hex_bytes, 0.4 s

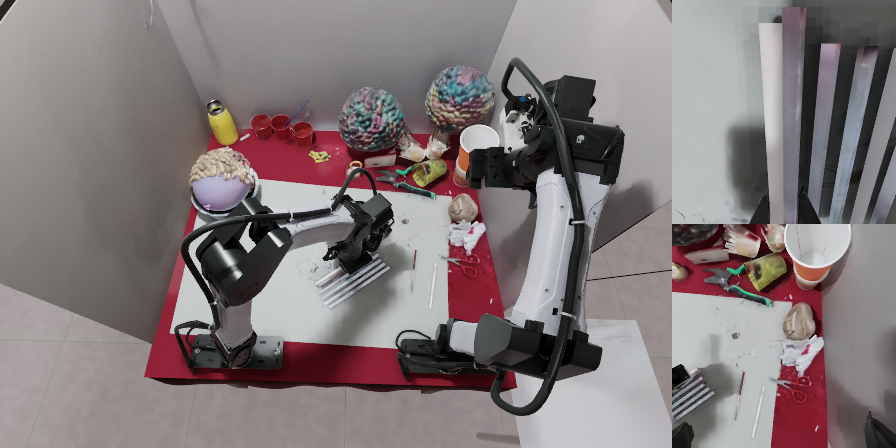R 284 558 392, 1 88 48, 100 0 -2, 92. L 20 855 339, 1 100 1, 57 0 -82, 14. Camera 877, -1 89 47, 100 1 0

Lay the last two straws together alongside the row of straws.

8008008008008008000007FE7FC7FA80780C800B32
